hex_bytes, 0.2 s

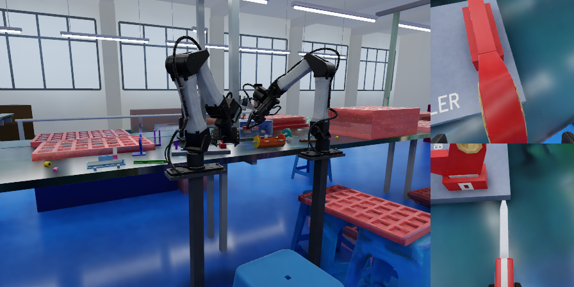R 169 172 1396, -67 73 -9, -12 2 99, 11. L 48 231 1222, 6 70 71, 100 -1 -8, 79. Camera 288, 0 18 98, 100 0 0

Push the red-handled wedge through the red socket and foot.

76C74592B81C808812FFF7FA7F98058067FD80226A
